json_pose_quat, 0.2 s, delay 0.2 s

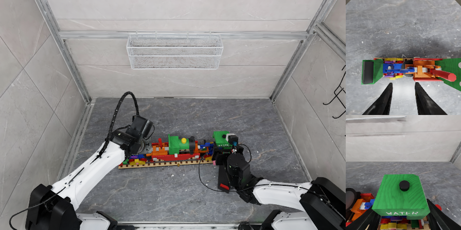R 327 -164 149, 97 5 -24, 5 -100 -1, 76. L 305 191 174, 50 0 -86, 8 -100 5, 41. Camera -120 65 888, 64 -1 -77, 0 -100 1
{"right": {"position": [0.327, -0.164, 0.149], "rotation": [0.020, -0.786, -0.016, -0.618], "gripper": 0.076}, "left": {"position": [0.305, 0.191, 0.174], "rotation": [0.012, 0.964, 0.043, 0.261], "gripper": 0.041}}

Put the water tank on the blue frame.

{"right": {"position": [0.327, -0.164, 0.142], "rotation": [0.014, -0.790, -0.020, -0.612], "gripper": 0.066}, "left": {"rotation": [0.012, 0.965, 0.043, 0.260], "gripper": 0.042}}
